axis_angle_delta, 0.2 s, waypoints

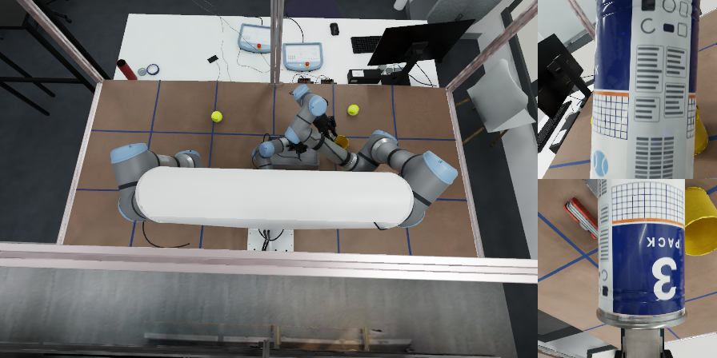R 429 -311 340, -37 -62 -69, 86 -52 1, 37. L 498 -211 186, 43 -80 -42, -83 -16 -53, 72. Camera -176 5 1581, 29 1 -96, 2 -100 0

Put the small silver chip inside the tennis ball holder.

right position: 0.6 1.2 -1.6; rotation: 0.03 -0.53 -0.85 0.3; gripper: 0.5
left position: 0.0 0.0 0.0; rotation: -0.59 0.00 -0.80 0.1; gripper: 3.2
